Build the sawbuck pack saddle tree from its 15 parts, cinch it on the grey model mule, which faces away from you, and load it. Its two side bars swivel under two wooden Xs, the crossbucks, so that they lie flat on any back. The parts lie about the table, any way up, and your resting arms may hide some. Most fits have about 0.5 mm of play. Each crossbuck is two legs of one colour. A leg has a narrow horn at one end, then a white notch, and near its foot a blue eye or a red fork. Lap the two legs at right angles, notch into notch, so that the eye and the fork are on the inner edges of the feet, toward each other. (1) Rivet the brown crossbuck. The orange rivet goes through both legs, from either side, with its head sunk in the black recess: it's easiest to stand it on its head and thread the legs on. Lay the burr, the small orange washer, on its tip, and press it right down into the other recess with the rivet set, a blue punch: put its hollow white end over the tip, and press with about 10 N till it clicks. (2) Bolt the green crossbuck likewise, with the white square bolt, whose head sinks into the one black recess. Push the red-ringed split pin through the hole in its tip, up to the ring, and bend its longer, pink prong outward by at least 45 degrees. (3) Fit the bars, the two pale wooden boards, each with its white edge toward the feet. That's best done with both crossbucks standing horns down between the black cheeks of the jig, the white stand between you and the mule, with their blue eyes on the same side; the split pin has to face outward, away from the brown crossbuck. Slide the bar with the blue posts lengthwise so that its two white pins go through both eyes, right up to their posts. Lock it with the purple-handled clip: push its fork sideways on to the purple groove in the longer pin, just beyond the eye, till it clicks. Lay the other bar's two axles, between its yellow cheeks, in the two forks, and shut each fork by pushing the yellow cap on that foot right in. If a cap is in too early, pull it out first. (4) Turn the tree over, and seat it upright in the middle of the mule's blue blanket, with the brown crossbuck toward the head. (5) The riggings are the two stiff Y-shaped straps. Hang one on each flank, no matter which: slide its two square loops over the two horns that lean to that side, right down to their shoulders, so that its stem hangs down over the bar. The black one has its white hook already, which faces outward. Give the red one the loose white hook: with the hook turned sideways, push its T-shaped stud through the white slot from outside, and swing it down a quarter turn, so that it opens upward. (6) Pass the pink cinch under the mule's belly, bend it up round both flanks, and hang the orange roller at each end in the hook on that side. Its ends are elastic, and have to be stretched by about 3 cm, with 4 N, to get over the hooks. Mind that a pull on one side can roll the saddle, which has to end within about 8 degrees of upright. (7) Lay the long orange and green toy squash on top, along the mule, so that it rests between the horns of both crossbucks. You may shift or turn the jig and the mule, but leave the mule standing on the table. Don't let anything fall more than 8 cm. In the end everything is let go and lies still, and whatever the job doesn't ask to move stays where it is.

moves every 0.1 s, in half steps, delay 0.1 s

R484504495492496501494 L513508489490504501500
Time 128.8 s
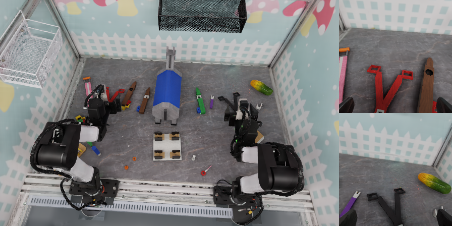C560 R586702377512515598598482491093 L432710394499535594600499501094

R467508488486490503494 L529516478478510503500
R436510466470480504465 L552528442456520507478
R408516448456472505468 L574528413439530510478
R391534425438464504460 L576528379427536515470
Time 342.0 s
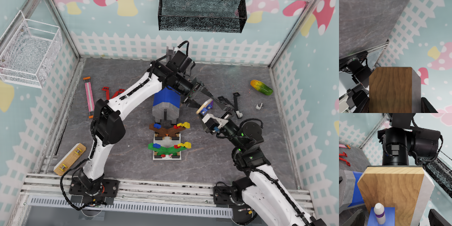C560 R538663352437497577556429543074 L543673361582546467556429542055

R530506472496502500500 L500492500
R544520465488504501500 L500492498
R560544502462516505486 L500492498
R569558539443526510486 L498494500
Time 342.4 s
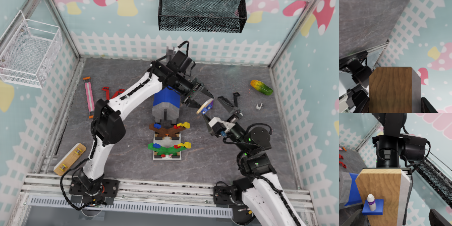C560 R543659347439493579558429539072 L544673361582546467556429542055

R584572589419542519474 L498496500
R594584614406552526481 L498496500
R608600617400562533481 L502496498504502498490
R622610608402568533491 L502498500
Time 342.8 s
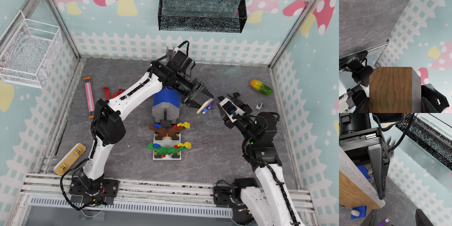C560 R556663361456516588573449545042 L544673361582546466557429542055

R632618587408574532495 L516512497520508497490
R637620571412576532500 L530526498536514496490
R640622549418578530500 L556552492562528494490
R643626535420578529500 L575572487582538494490
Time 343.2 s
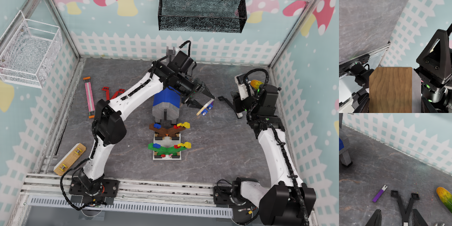C560 R577678379484551584594481530035 L546674361582548468557424532055

R639632513424578525500 L585584482596544494490
R632630499425574523500 L583588482602548493490
R601610483439560518500 L577582485606552493490
R574590473451546515500 L576576491610556491490
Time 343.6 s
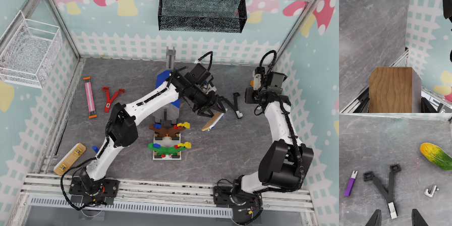C560 R599694387505576564600498495035 L558688355575560470558420486055

R538560465466528508500 L561574486608562493490
R516538469476516506500 L549576479606566497490
R504526476484508503500 L528576470600572503490
R501524480486504503500 L512574465595576510490
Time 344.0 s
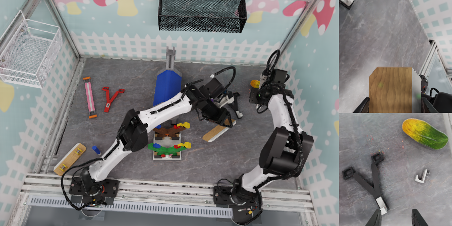C560 R606700385510584553598501480035 L568700350567571478543439434055

R501524482488502501500 L497574462589582514490
R501524482488500501500 L487574459585586518490
R501522484490500501500 L481574461578584521490
R499518488492500501500 L479574463570582521490
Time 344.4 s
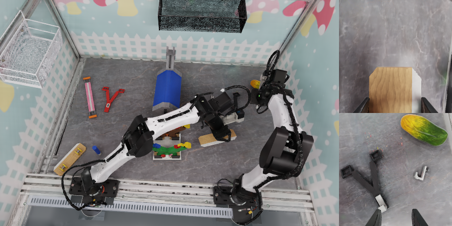C560 R606701384510585551598501479035 L569710341555582484511474404055

R499512492 L480574477553562518490
R500510494 L483576489539546515490
R500506496 L486568501523526510490
R500506496 L495552508514514505490
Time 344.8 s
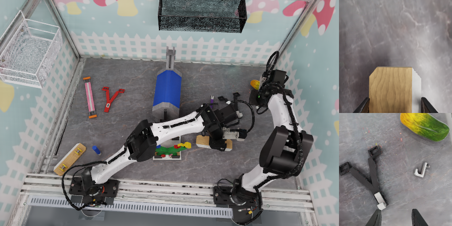C560 R606702383510587549598500479035 L566719335543589489480497402055

R500506496 L501534510510506501490
R500506496 L503524508508502499490
L501520508
L498518506
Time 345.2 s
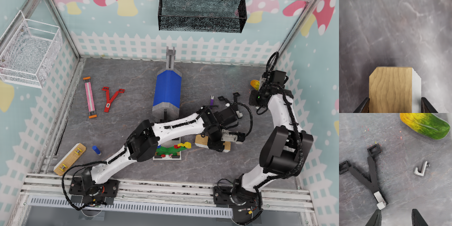C560 R606703383510587548598500479035 L566722335542590490476501403055

L500512504
L500512504
L498508504
hold
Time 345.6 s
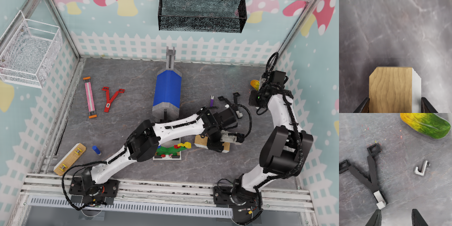C560 R606703383510587548598500479035 L566724336541591491476501403055

R500496502
R500496502 L502494500
R500496502 L500494498
R500496502 L500494498
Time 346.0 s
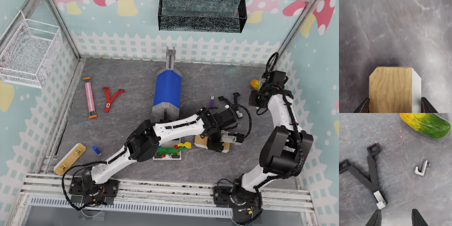C560 R606703383510587548598500479035 L566725336541591492476502403055

R500496502 L500494498
R500496502 L500494498
L500494498
L500494498
L500494498
L500492498
L502492498
L502492498
L502492500
L500492500
L500492502
L500492502
L500492500
L500498502
L500504502
L500510502
L500516502
L502516502
L502516504
L504516504
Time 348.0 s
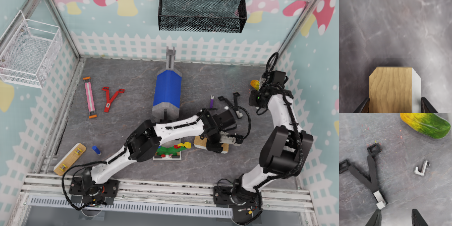C560 R606703383510587548598500479035 L565727336541591492476502403055

L502516504
L502516504
L502518504
L502514502
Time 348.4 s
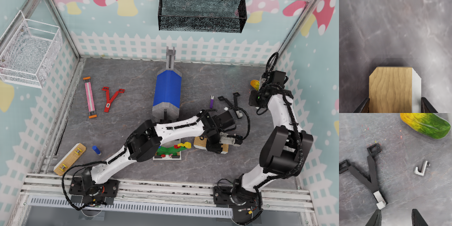C560 R606703383510587548598500479035 L565729336541591492476502403055

L502510504
L500510502
L500510502
L500510502
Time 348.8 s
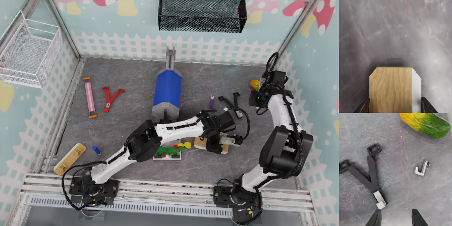C560 R606703383510587548598500479035 L566729336542590492476502403055

L500510502
L500510502
L500510502
L500510502
L500510502
L500500500
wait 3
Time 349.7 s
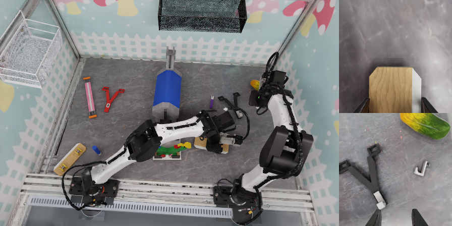C560 R606703383510587548598500479035 L566729336542590492476503403055

hold
hold
L498502500500500502518
R500500500 L498502500500500502518
L498488500500500502516
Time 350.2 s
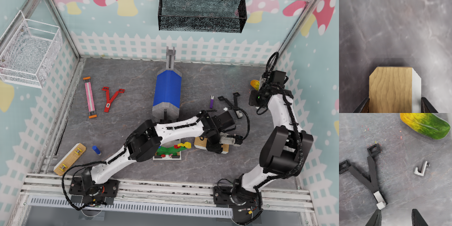C560 R606703383510587548598500479035 L566729336543590492476503403063

L498476500
L498440504502490498500
L499414508504478494500
L491384517507452483484
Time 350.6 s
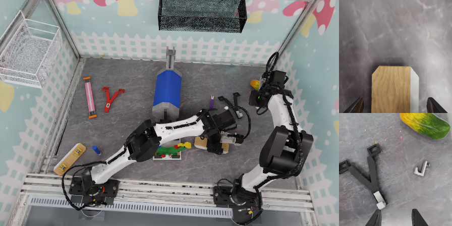C560 R606703383510587548598500479035 L566726336542590493477503403071

L490352525512428471484
L482336527513408455491
R498500500 L486334533512396441500
R483506511498500502500 L474348538505392431500
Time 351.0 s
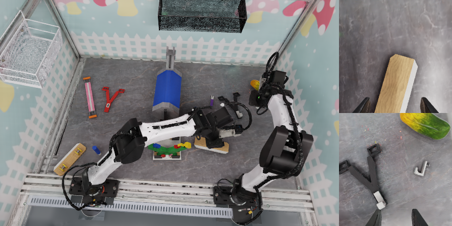C560 R606703383510587548598500479035 L561708337550586511509508401056

R465510522494500504500 L467356542501390422500
R425522545488500507500 L451362541494392414500
R390546560481502509500 L438360538492396406500
R359572556473504510500 L426360533487402397500
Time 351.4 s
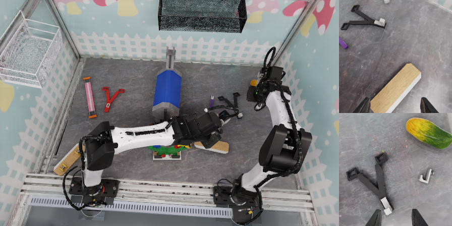C560 R601700389509585551598501481035 L551691339560569539556498417056

R352586542466508508500 L414364530485406391500
R360584527468512504500 L400378527480412387500
R365582519470514502500 L389388523478416383500
R400590503474514498500 L377404518476422379500
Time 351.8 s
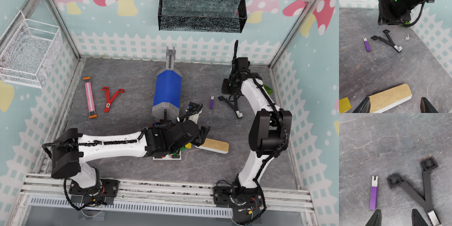C560 R575708401502590544599505485035 L535677340564545562577463448056

R429598493478514495500 L369414517474426377500
R471590484480514495500 L361432513474432375500
R495578484486512495500 L354442512473436373500
R507558487490510495500 L363460515474444381500
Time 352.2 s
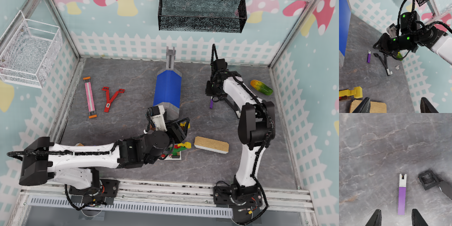C560 R561717402502593538598505483035 L514669340558521579558421479056

R507550485492506495500 L373470519474450387500
R507546483490506495500 L414476534482462411500
R507546482488504495500 L449484548487472433500
R507544480488504495500 L481488547493482458500
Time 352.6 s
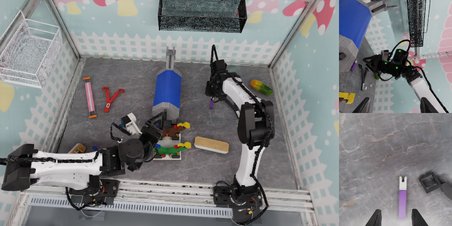C560 R561718403503592539598505481035 L497666342545505589516401497056

R507544480488504495500 L497496542496490476500
R505542482488504495500 L505500522499496488500
R503530488490502497500 L507498512499500492500
R503514492494502496500 L506496506500500494500
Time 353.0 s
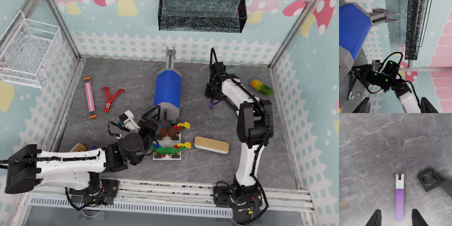C560 R562722401505594535598503479035 L495666348539502592505400500056

R502502494 L504496504
R502496496 L504496506
R502496496 L504496506
R500496496 L502496506
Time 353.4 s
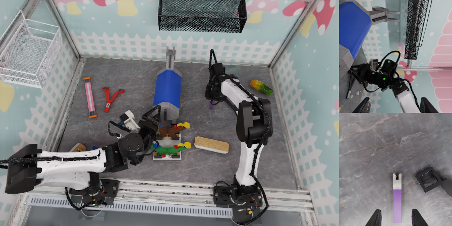C560 R563724401506594534598501478035 L495666348540502592504400500056

R498496498 L502494504
R498496502 L502492502
R498494504 L502494500
R498494504 L502494500
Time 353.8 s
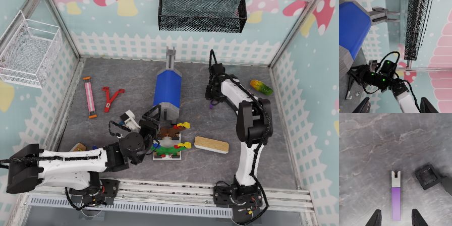C560 R563724400507594532598501478035 L495666349539501592503400500056

R498494504
R498494504
R498494504
R498496504
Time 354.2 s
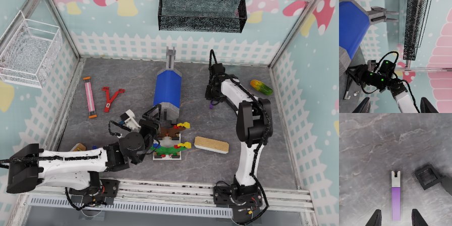C560 R563724400507594532598501478035 L495665349539501592502400500056

R498496502
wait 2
R500510506
R503524514502498502500
R503534516
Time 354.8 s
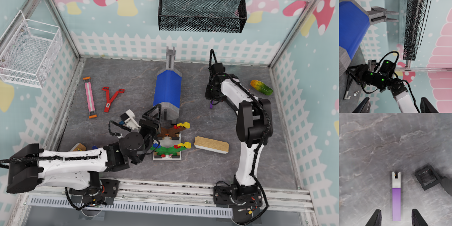C560 R563724401506594533598501478035 L495665349539501592502400500056

R501544516
R499546510
R498544506
R500542502
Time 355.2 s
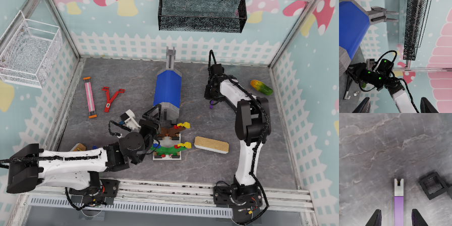C560 R563727403506594534598502478035 L495665349539501592502400500056

R500536500
R500536498
R502538496
R502542496
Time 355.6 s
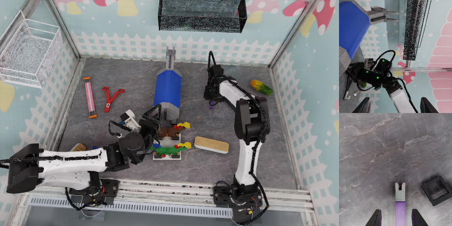C560 R562729404506593535598502478035 L495665349539501592502400500056

R502540494
R502534494
R502528494
R502524494
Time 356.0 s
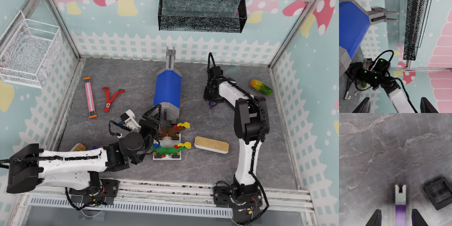C560 R562731404506593535598502478035 L495665349539501592502400500056

R502524494
R502522494
R502514498
R502506500
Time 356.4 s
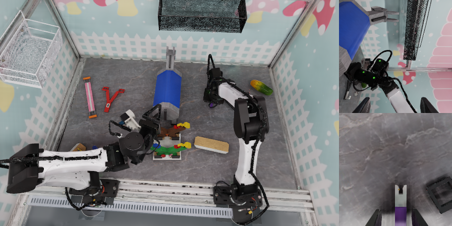C560 R562734403506594534598502479035 L495665349539501592502400500056

hold
hold
hold
R500500498500500500465
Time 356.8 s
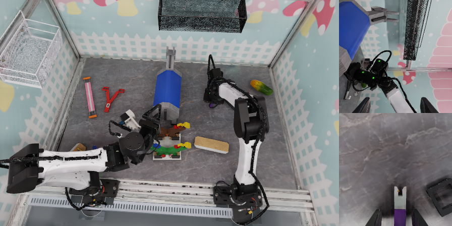C560 R563734403505594534598502479035 L495665349539501592502400500056

R500500498500500500465
R500500498500500500485
R500498498500500500489
R500498500500500500489
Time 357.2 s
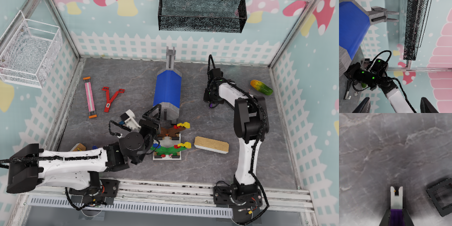C560 R563734403505594534598502479012 L495665349539501592502400500056

R500500498500500500489
R500484498
R500470498
R487434489506504504490
R477396480513506509490
R451360457528510522490
R428338439540516533490
R401340426549518549490
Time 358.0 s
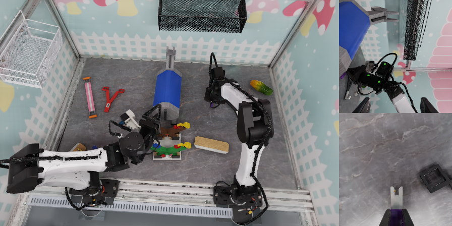C560 R561724398503592538597507476012 L495665349539501592502400500056

R387346433556520560490
R380350450557520576490
R373348464558520586490
R372338469555514597490
